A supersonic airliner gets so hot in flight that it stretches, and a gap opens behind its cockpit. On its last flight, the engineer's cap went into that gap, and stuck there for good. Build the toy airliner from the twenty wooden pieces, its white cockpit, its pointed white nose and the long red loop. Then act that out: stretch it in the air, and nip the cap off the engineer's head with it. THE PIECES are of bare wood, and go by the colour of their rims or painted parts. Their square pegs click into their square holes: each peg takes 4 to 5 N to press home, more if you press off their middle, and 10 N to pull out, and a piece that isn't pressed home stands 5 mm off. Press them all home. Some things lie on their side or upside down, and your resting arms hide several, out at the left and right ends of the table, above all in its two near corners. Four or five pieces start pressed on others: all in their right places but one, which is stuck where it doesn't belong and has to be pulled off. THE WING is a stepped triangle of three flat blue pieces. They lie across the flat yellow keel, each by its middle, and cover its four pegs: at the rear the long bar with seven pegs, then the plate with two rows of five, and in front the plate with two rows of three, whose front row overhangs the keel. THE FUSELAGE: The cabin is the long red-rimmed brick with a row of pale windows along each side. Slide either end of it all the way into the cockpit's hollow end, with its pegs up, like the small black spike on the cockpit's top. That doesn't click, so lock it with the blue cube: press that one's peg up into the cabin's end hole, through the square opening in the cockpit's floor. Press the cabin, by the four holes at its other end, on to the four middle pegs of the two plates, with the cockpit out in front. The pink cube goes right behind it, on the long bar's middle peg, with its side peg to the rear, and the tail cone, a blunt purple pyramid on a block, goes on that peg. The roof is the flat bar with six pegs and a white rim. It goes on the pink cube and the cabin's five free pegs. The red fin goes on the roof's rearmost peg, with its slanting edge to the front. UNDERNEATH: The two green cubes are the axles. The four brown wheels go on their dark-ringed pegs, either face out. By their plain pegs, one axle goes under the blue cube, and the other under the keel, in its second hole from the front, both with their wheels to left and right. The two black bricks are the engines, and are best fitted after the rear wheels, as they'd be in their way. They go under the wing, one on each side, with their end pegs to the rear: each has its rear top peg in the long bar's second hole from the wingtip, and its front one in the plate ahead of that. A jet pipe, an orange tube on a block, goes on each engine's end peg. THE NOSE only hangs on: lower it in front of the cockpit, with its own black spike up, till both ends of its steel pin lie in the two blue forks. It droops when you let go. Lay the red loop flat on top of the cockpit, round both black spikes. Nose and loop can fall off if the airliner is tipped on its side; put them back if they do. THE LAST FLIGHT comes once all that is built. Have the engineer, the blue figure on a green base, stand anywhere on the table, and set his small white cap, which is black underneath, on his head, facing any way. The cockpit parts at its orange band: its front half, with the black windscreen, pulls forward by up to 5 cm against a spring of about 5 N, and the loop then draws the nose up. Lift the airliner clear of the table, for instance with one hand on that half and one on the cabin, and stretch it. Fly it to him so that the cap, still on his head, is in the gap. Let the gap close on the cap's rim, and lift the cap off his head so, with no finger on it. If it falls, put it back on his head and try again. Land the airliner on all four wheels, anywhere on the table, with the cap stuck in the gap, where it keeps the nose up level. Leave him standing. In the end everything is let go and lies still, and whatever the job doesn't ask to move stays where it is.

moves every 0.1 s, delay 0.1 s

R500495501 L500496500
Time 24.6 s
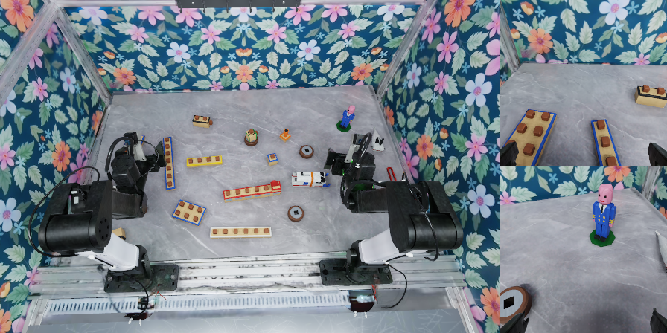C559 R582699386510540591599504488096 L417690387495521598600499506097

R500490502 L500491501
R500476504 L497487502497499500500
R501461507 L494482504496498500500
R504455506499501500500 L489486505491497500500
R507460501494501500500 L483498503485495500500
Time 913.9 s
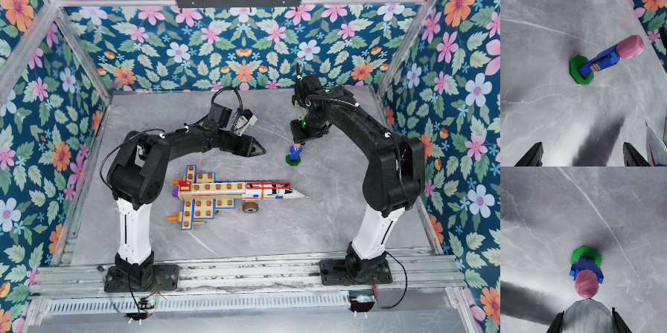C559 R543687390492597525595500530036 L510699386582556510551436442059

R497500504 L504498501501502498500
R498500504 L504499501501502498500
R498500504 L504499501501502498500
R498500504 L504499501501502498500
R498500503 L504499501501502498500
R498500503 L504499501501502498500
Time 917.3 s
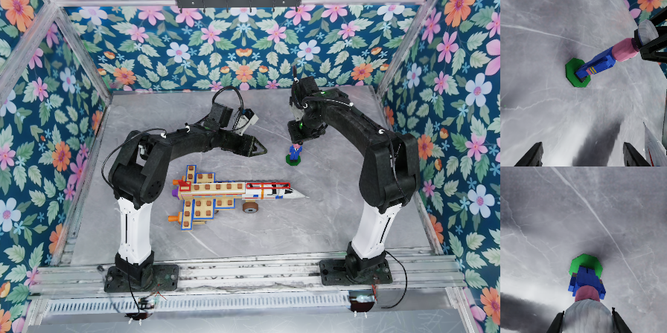C559 R542691392492596526596500530036 L511699386583554509549436441059

R501502499
hold
hold
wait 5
R500503500499500500490
R500505500
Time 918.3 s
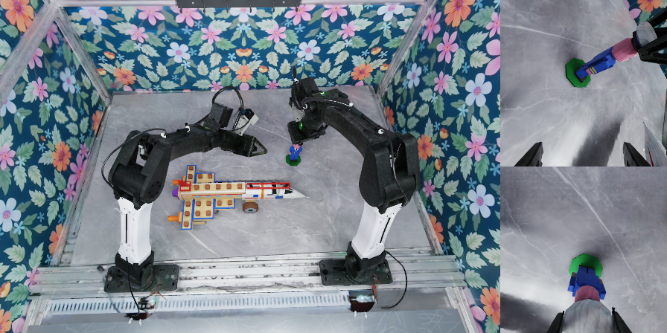C559 R542692392493596525595499530036 L511699386583554509549436441059

R500508501498501499490
R500509500
R500509500497501499490
R500508500
R500511500497501499490
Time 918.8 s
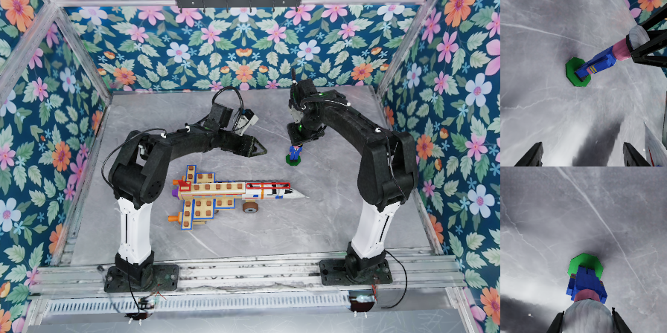C559 R542694392493597524595499530036 L511699386583555509549436441059

R500515500496501499490
R500514500496501499490
R500514499496501499490
R500506499498501500490
R500497499500501500490
R500498499
R500498499
R500498499
R500498499
R500498499
R500498499
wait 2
R500498500
R500498500
R499498500
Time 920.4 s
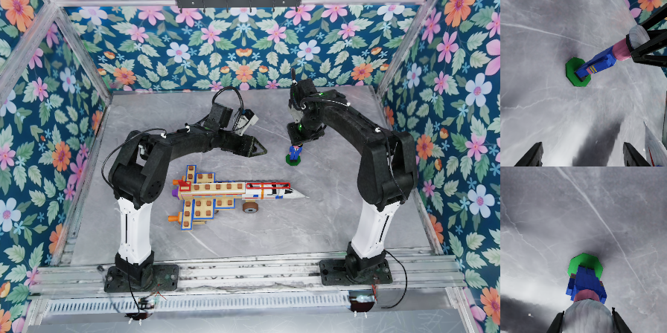C559 R542694392494597524595499530036 L511699386583555509549436441059

R499498500
R499498500
R499498500
R499498501
R499498500
R499498501
R499498500
R499498501
R499498500
R499498500
R500498501
R499498501
R500498500
R499498500
R500500500501500501490
R500502500502499501490
R500503500
R500503499
R500503500
R500503500
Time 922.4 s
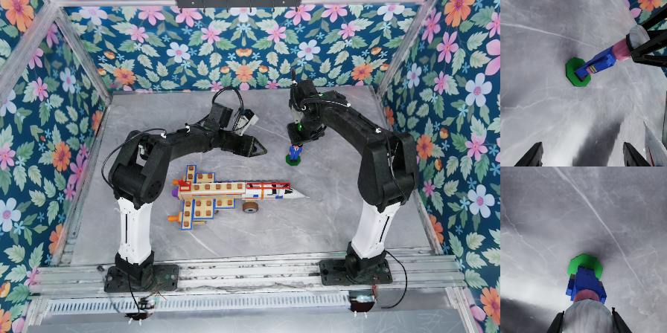C559 R542694392494597525596499529036 L511699386583555509549436441059

R500503500
R500503500
R500503500
R500503499
R500503500
R500503499
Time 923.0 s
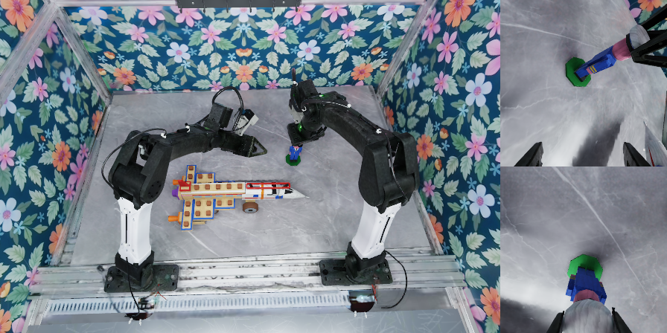C559 R542694392493596526596499529036 L511699386583555509549436441059

R500503499
R500501500500500500522
R500500500500500500522
R500500500500500500519
hold
hold
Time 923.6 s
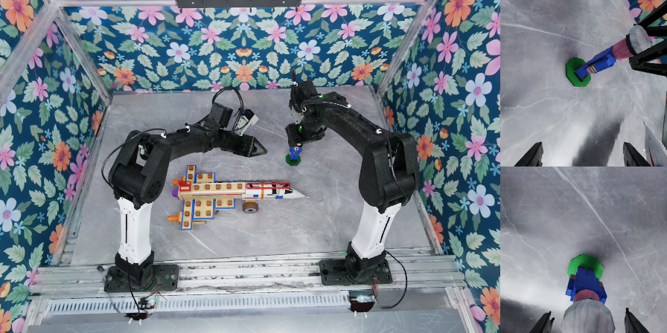C559 R542694392493596525596499529057 L511699386583555509549436441059

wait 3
R500490500501500501500 L498487502504500501500
R500482499503500501500 L496474503509501502500
R499475496502498501500 L490467498512502505500
R498468493502496502500 L485463496514503508500
R494463488502492503507 L477463492516505512500
R491463483502488503507 L470468488516505516500
R491470484501488503500 L474479491512504515500
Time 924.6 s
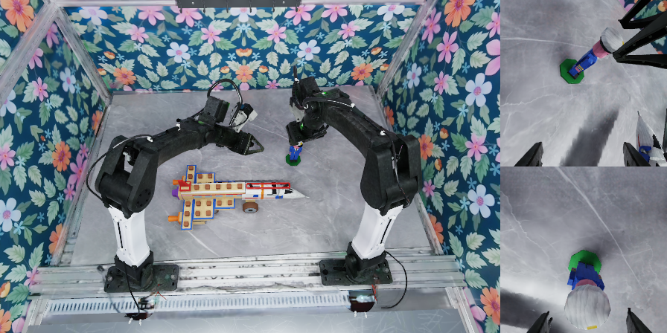C559 R542689390493596526595499532061 L507688383580559512549447431059

R491480479500485503500 L472481487511505516500
R491487475498482503500 L470482484511506517500
R492491475498483503500 L472485485509506515500
R490492473498481504500 L470481482510507515500
R489491472499479505500 L468481479510509516500
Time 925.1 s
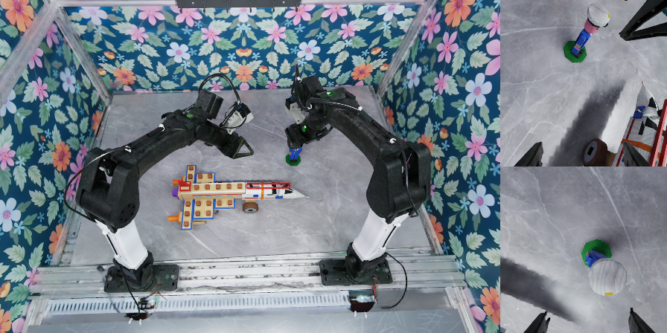C559 R540685384487596524588501547063 L499681376571569513549464421059

R490491476499481504500 L472485481509507515500
R489488475500480505500 L469492478508509516500
R487488474501478506500 L466499475507510518500
R490491475500481505500 L470504479505509516500
R488490473501479506500 L471508475505512517500
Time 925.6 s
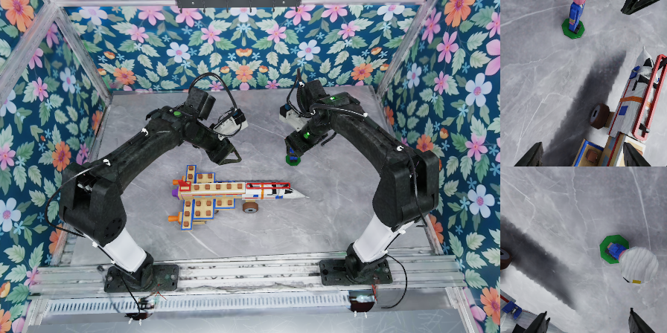C559 R537683377479596519576504565063 L489676367561579513543481412059

R487490472501476507500 L471512472505514519500
R484491471503474508500 L467514470505517521500
R482490473506472509500 L465512470506518521500
R481492472506471510500 L463511472506519521500
R480493473507471510500 L461511472505519521500
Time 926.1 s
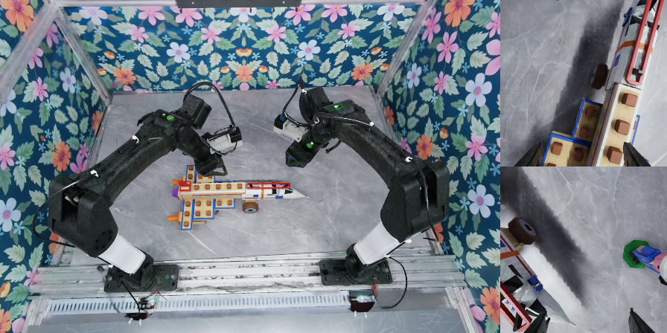C559 R534682368469594514556506582063 L480678358547588509528495404059

R480494473507471511500 L463511473504519520500
R480495471507472511500 L465512474503518519500
R481495471508472512500 L472516480500515516500
R481494471508472512500 L479520487498511513500
R482495473508473512500 L486519492497506510500
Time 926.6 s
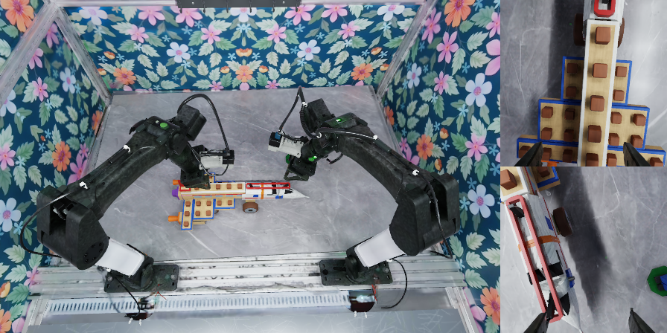C559 R529684357457590508527504596063 L471682350531595505507503400059

R482496476507476511500 L490517495497503507500
R485496481506481510500 L493514496497502506500
R488498486504486508500 L495512498498501505500
R490499490502490507500 L496511499498500504500
R491501492501493505500 L496510499498500504500
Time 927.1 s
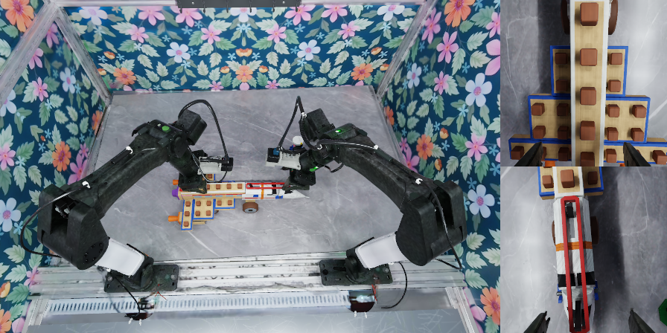C559 R526685351450587503505500600063 L469685348528596503503503400059

R492500493500494505500 L496509499498500504500
R491500493500495504500 L496508499498500504500
R491501494500496504500 L496509499498499504500
R491502494499496504500 L495509498498499504500
R493502495499497504500 L495508498497499504500
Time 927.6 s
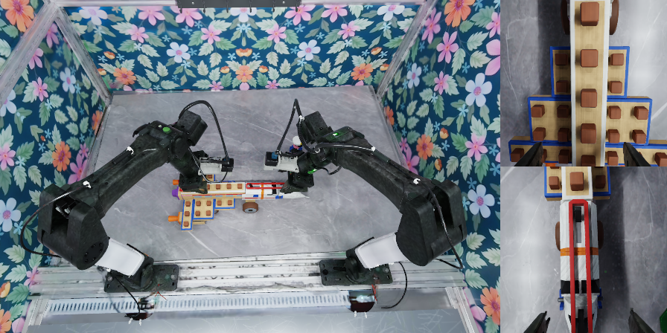C559 R524687350449586502501498600063 L469686348528596504502503400059

R493501495499498504500 L495507499497499504500
R493502495498498503500 L496506499498499504500
R494500495498498503500 L496506499498499504500
R495499495498498503500 L496506499498499504500
R496499495498499503500 L496506499498499504500
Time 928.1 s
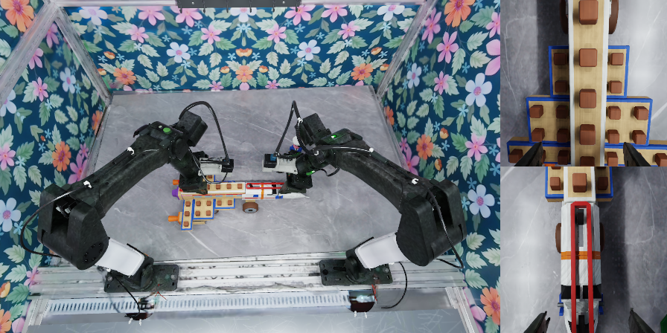C559 R523688350448586503500497600063 L469686348528596503502503400059

R496499495497499503500 L495506499498499504500
R496500495497499503500 L496505499498499504500
R496499495497499503500 L496504499498499503500
R496499495497499503500 L497503498498499502500
R496499495497499503500 L497502498
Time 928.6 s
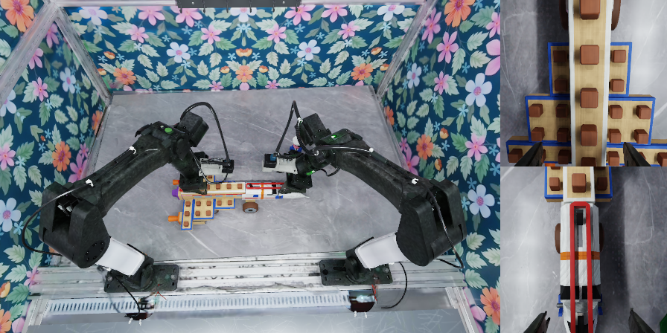C559 R523688350448585503500497600063 L469687349526597503502503400059

R496499495497499503500 L497502498
R496499495497499503500 L497502498
R497500495497499503500 L497502498
R498500496 L497502498
R499501497 L498502499
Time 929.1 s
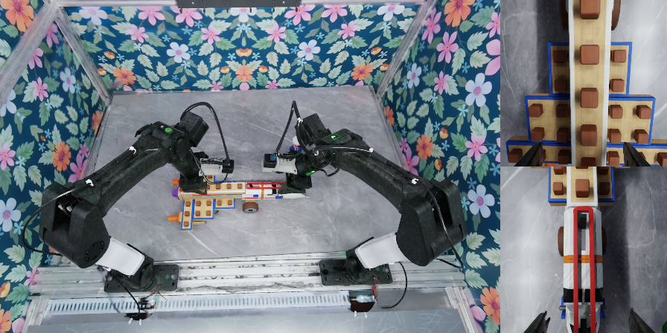C559 R523687349446584501499498600063 L468687349526597503502503400059

L498501499
hold
hold
hold
R496510500499500498500 L504509498498500500500
R493517501498500497500 L508517496496500499500
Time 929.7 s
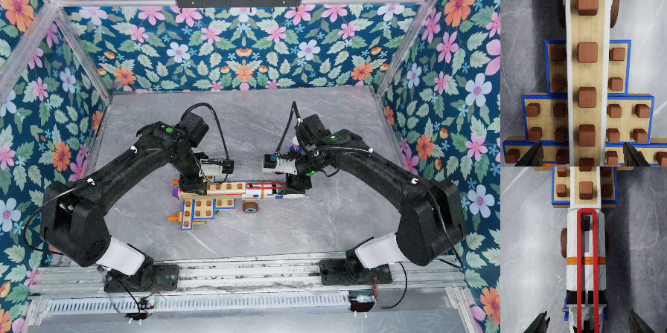C559 R522688348446584500499499600063 L468688348525597502502502400059

R492519501498500497500 L509520495496500499500
R492518502 L510520496497500498500
R493514504 L510516499499500497500
R493511504502501498500 L510513501500500497500
R494507506503501499500 L508510503501500497500
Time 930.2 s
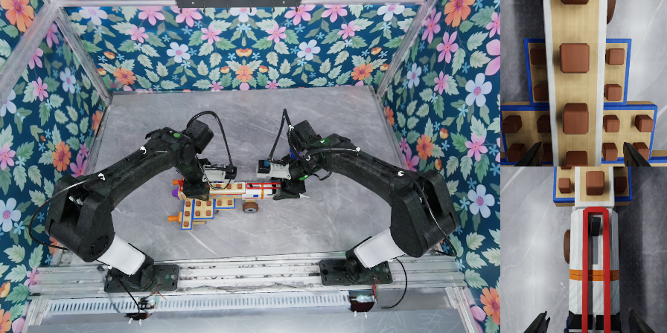C559 R519694347447585496497503600063 L469695346523597498502497400059

R494504506504501500500 L506507504503500497500
R494504505504501500500 L506507503502500497500
R494506504503501499500 L506508502
R496505504502501499500 L506505502
R498505505502502498500 L506505501
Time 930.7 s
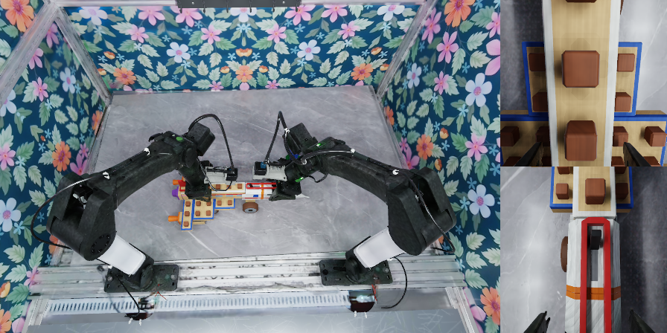C559 R516696347446584497496502600063 L470698347524597499502499400059

R499505505502502498500 L505506500
R500505504502501498500 L505506499
R500505503 L504506499
R500504503 L504504500
R500503503 L504503500
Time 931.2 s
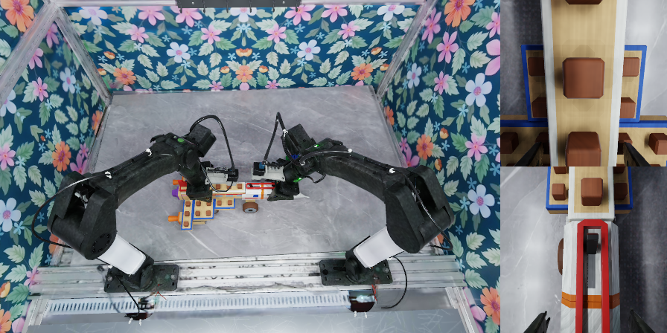C559 R515697348445584497497501600063 L471699348524597500502499400059

R501502503 L504503499
R501502503 L503503499
R501502503 L503503499
R501502503502501498500 L503502499
R501502503 L503502499
R502502502501501498500 L503502499
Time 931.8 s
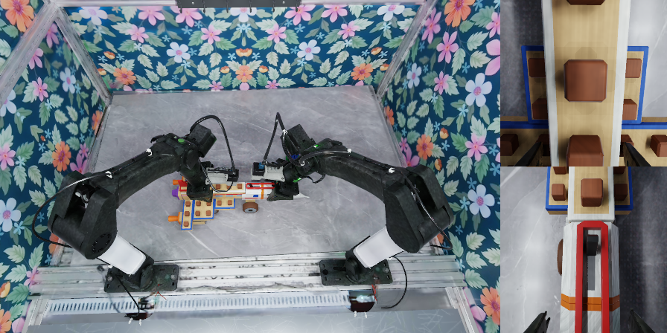C559 R515698348445584497497501600063 L471699348524597500502499400059

R502502502 L503502499
R502502502 L503502499
R501502502 L503502499
R502502502 L503502499
R501502502 L503501499
R501501502 L502501499
R501501502
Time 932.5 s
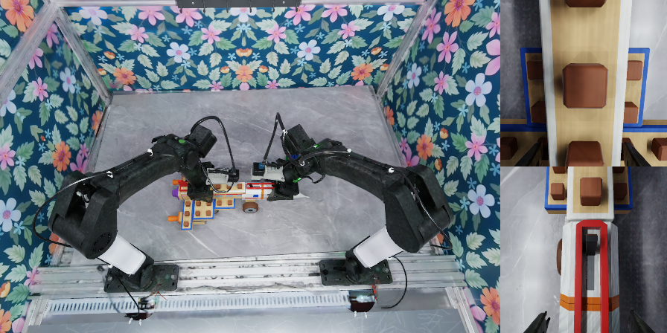C559 R515698348445584497497501600063 L471700348525597500502500400059

R501501502
R501501502
R501501502501501498460 L501500499500500499460
R501501502501501498460 L501500499500500500460
R500500501501501499460 L500500498499500500460
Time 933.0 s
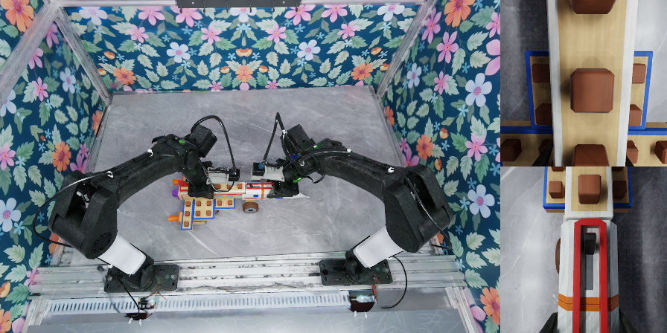C559 R515698348446584498497501600043 L472700348526597501502500400037

R500500501501501499461 L499500499500500501468
R500500501501501499461 L499500499500500500468
R500500501501501499461 L499500499500500501468
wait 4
R499491502502500501490 L502489502502500498490
R497482502503500503490 L505479505504500496490
R497473502503500503490 L506468506505500495490
R496465503504499504490 L508457508507500493490
R496458503504499504490 L508451508507500493490
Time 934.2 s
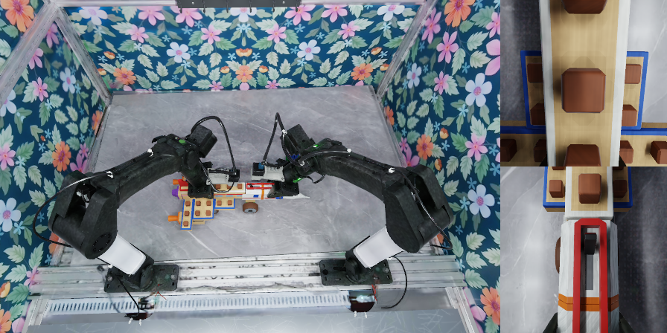C559 R515697348447585497497502600041 L472699347525597499502499400033

R497456504505500504490 L507449508508500493490
R510460506504500504490 L511459509506500496490
R524466509504499504490 L516469512503499498490
R534470510503499503490 L520473514503499499490
R540473511503499501490 L519475516503499500490
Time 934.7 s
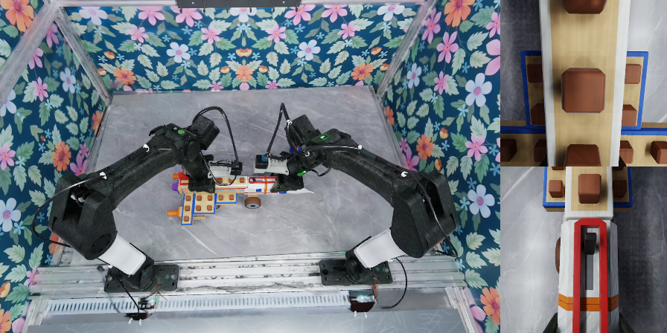C559 R519689349446584498498501600041 L475690349525597500502500400033

R541479509501499500490 L514475513502498501490
R542484508498499499490 L508474511502497503490
R544483508499500499490 L506474510502497504490
R545483508499500498490 L504474510502497505490
R544483507 L501475509502498505490
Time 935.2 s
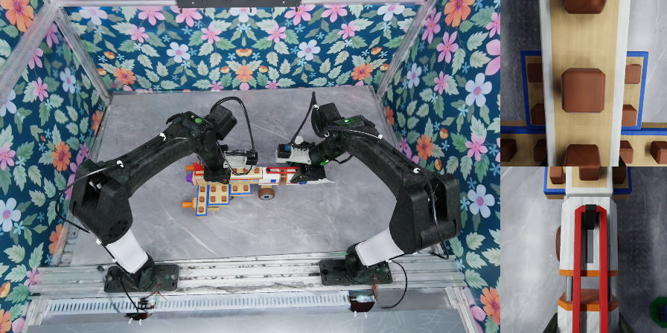C559 R533684354446584498497501600041 L485686354526597500502500400033

R541485506499501497490 L497476507501498506490
R536487504499501497490 L493478504501498506490
R526490502499501497490 L489482501501498506490
R524491501499501497490 L486483500501498506490
R523492502500502497490 L484483501501498506490
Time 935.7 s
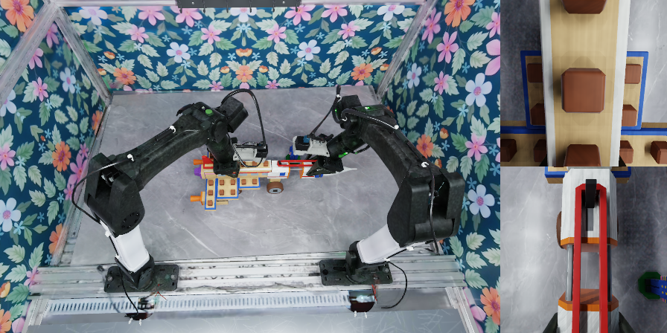C559 R544681358447584498497501600041 L491682357526597501503500400033

R524491503500502496490 L485483503501498506490
R523491503500502496490 L485484503501498506490
R522492503500502496490 L484484502501498507490
R522493502500502496490 L484485501501498507490
R523493502501502496490 L483486501501497507490
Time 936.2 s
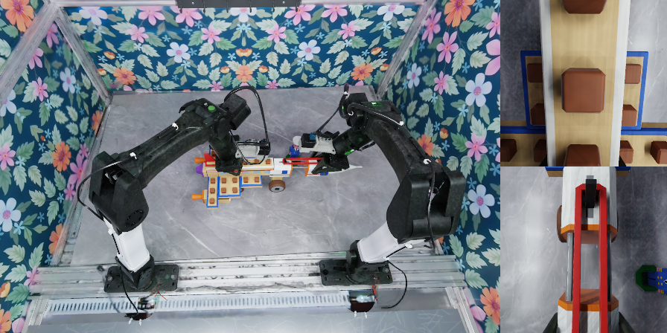C559 R547679358446584497497501600041 L492681358526597500503499400033

R522493503501502496490 L482486501501497507490
R520493503501502496490 L480486501501497507490
R517494502501502496490 L479487501501497507490
R515495502501502496490 L478487500502497507490
R514495502501502496490 L478488500502497507490
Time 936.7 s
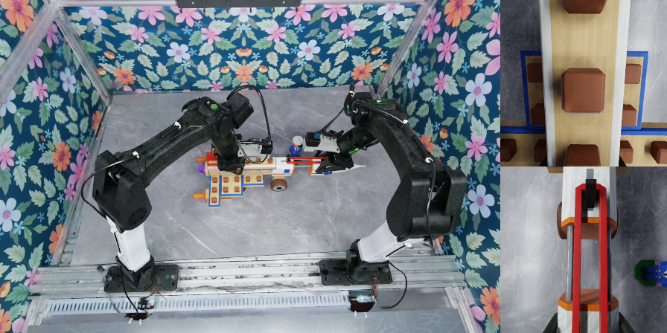C559 R550679359446584497497501600041 L494680358526597500503499400033

R514495502501502496490 L478488500502497507490
R514495502501502496490 L478488501502497507490
R514495502501502496490 L478488501502497507490
R514495502501502496490 L478488501502497507490
R517495513501503495490 L478487512501498506490
R519495524501503495490 L478486524501498505490
R520495533501503495490 L478485534501498505490
R522496536501503496490 L477486537502498505490
R522496534501503496490 L477485534501498505490
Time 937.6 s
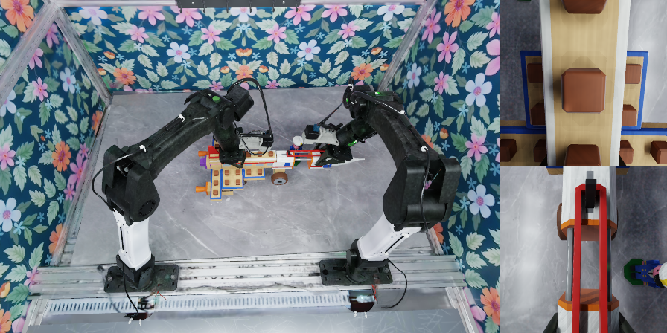C559 R550678366446584497497501600041 L494680365526597500503499400033

R523495531501503496490 L477484532501498505490
R523495530500504496490 L476483532501498505490
R523495530500503496490 L475483531501498505490
R523495530500503496490 L474483532502497505490
R524495530499503496490 L474483533502497504490
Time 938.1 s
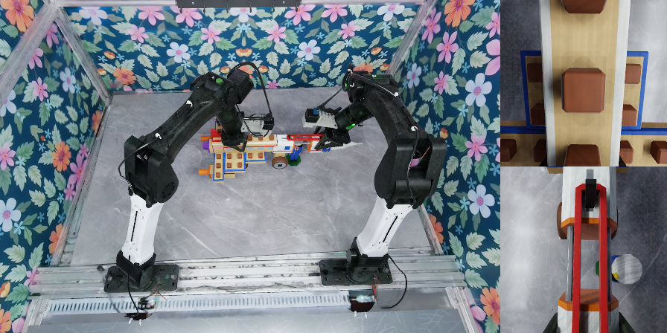C559 R551678380446584499497500600041 L495680380526597501503501400033

R524495522499504496490 L477481532504497503490
R524496514499504496490 L478480529506497502490
R523497505498504496490 L478479523507497501490
R520497500497503496490 L476478516506496502490
R519497499496503497490 L475477517507496501490
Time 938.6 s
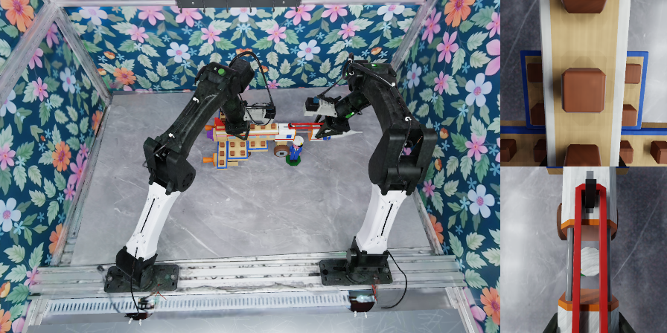C559 R553678390447585501497497600041 L497680390527596504502504400033

R519497499496503497490 L476477520507496501490
R519498499496503497490 L478476522508496500490
R519498498496504497490 L478477521510496499490
R519498495495504497490 L477477519509496500490
R518498493495504498490 L477476517509496500490
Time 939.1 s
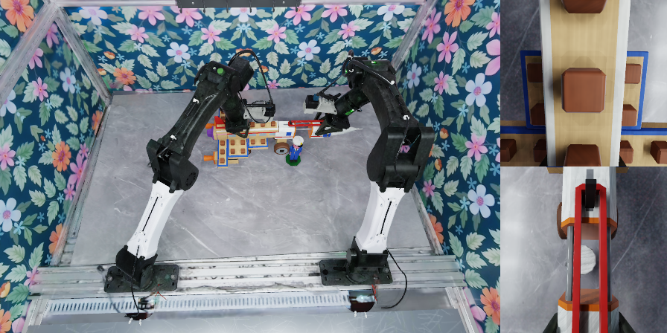C559 R553678393448585502497496600041 L497681392528596505503505400033

R518498493495504498490 L477476517509496500490
R518499493495504498490 L477476516509496500490
R518499493495504498490 L477476516509496500490
R518499493495504498490 L477476516509496500490
R518499493495504498490 L477476516509496500490
R518499493495504498490 L477476516509496500490
R517499493495504498490 L477476516509496500490
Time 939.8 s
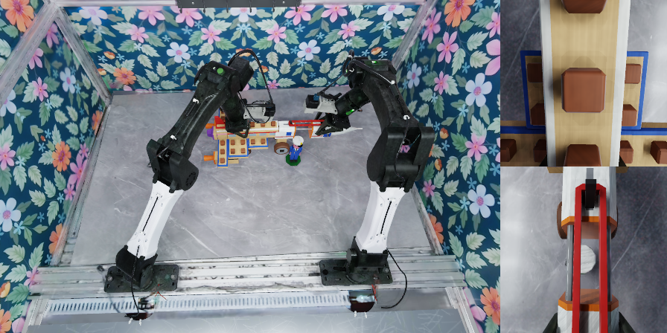C559 R554678393448585502497496600041 L498680392528596505503505400033

R517499493495504498490 L477476516509496500490
R513499493497504498490 L479480522511496499490
R509500493498504498490 L480484528513496497490
R507501493499504498490 L474483520511496500490
R503497493 L466475514511495502490
R501491495502503501490 L463466511511494504490
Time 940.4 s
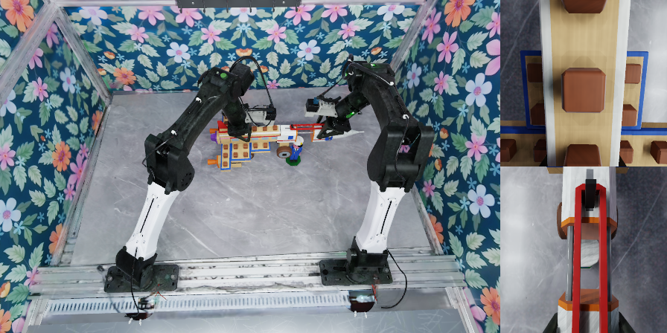C559 R555682392451587500498499600041 L499686392531595502502501400033

R502488496502503501490 L462464508510494505490
R503486496502503501490 L462462507510495505490
R505486496503503500490 L463462506509495505490
R506487497503504500490 L462463504508495505490
R507487497503504500490 L462464503507496505490
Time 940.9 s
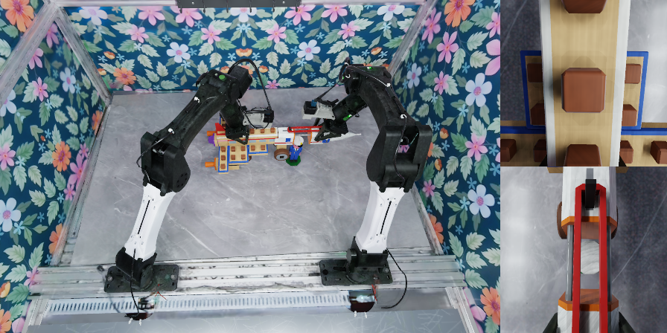C559 R554683391449586498497500600041 L498687390530596501503500400033

R507487497503504499490 L462464501507496506490
R508486499504504499490 L462464501507496506490
R508485499504504499490 L462464502507496505490
R509485501504504498490 L463463504508496505490
R510485501504504498490 L465464505508496505490
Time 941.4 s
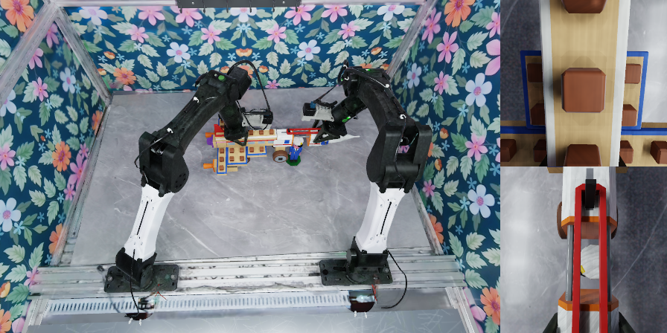C559 R553684389448586497497501600041 L497687389529596500503499400033

R511485502504504498490 L465464505508496505490
R511485502504504498490 L465464505508496505490
R511485502504504498490 L465464505508496505490
R511485502505504498490 L465464505508496505490
R511485502505504498490 L465464505508496505490
R510488504502504498490 L464469507506496506490
R510492506500504498490 L463475508504496507490
R510491506500504498490 L464474508504496507490
R511493506500504498490 L466476512505496506490
R512498504498505498490 L469480514505497505490
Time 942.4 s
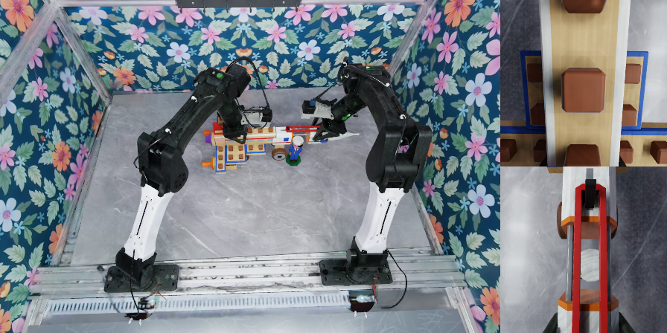C559 R552682390448585498496500600041 L496685389528596502504501400033

R513499504498505498490 L471482515506497504490
R513498504498505497490 L472481517507497503490
R513497503498505497490 L473479519508497503490
R513497503498505497490 L474478521509497502490
R513498502498505497490 L475478522510497502490
